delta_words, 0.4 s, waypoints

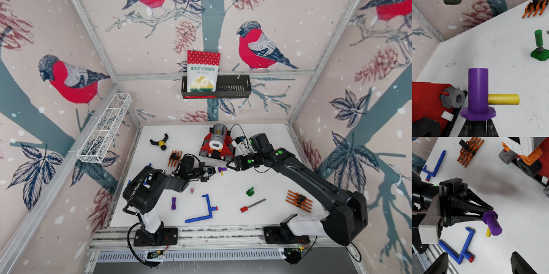R 114 681 397, -68 70 24, 69 50 52, 59. L 40 785 420, 91 30 29, 12 47 -87, 14. Camera 897, -2 77 64, 100 2 0

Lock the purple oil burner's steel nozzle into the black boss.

R left 1 down 4 away 4 cw 1 tipright 1 open 1 L left 3 up 34 away 8 tipaway 12 cw 5 tipright 7 close 14
